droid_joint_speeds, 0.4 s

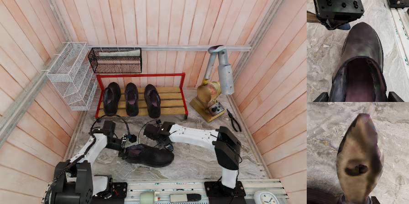R joints 61 111 85 -63 26 41, 240 -16 84, 38 -19 -90, 28 -91 31, 33. L joints -3 73 38 -53 57 85, 175 154 118, -1 -84 -54, -100 0 3, 67. Camera -120 78 871, 64 -2 -77, -1 -100 1

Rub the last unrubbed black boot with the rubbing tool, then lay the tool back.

[-0.05, -0.01, 0.00, 0.02, 0.01, -0.08, 1.00, 0.00, 0.02, 0.00, 0.00, 0.01, 0.00, 0.72]
